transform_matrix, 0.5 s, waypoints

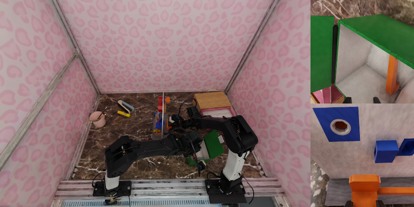R 332 -40 74, 6 85 -52, 100 -8 -2, 25. L 170 -162 123, 23 -59 -78, -28 73 -63, 24. Camera -114 59 873, 64 1 -77, -1 -100 -2
right matrix: 0.058 0.996 0.062 0.332 0.520 -0.083 0.850 -0.040 0.852 -0.017 -0.523 0.074; gripper: 0.025
left matrix: -0.934 -0.275 0.227 0.170 -0.357 0.727 -0.587 -0.162 -0.004 -0.629 -0.777 0.123; gripper: 0.024

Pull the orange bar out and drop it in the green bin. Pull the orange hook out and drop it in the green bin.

right matrix: 0.107 0.992 0.069 0.334 0.531 -0.116 0.839 -0.044 0.841 -0.053 -0.539 0.074; gripper: 0.014
left matrix: -0.934 -0.273 0.229 0.168 -0.356 0.723 -0.592 -0.160 -0.004 -0.635 -0.773 0.139; gripper: 0.025
